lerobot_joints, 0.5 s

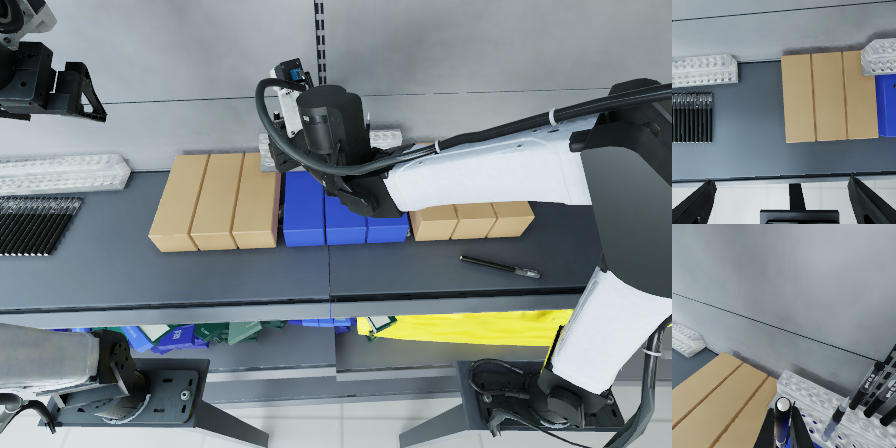R joints 53 106 67 26 19 5, 373 96 213, 81 54 -21, 55 -83 -3, 10. L joints 12 78 99 -84 5 12, 276 354 303, 46 1 -89, -1 -100 -2, 92. Camera -84 0 557, 59 0 -80, 1 -100 0
{"right_j1.pos": 53.2, "right_j2.pos": 106.1, "right_j3.pos": 66.7, "right_j4.pos": 26.1, "right_j5.pos": 19.1, "right_j6.pos": 5.5, "right_grip.pos": 11, "left_j1.pos": 11.9, "left_j2.pos": 77.6, "left_j3.pos": 98.6, "left_j4.pos": -84.4, "left_j5.pos": 5.3, "left_j6.pos": 11.8, "left_grip.pos": 100}

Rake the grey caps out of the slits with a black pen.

{"right_j1.pos": 51.3, "right_j2.pos": 110.0, "right_j3.pos": 71.4, "right_j4.pos": 25.8, "right_j5.pos": 16.1, "right_j6.pos": 4.1, "right_grip.pos": 0, "left_j1.pos": 11.9, "left_j2.pos": 77.6, "left_j3.pos": 98.6, "left_j4.pos": -84.4, "left_j5.pos": 5.3, "left_j6.pos": 11.8, "left_grip.pos": 100}
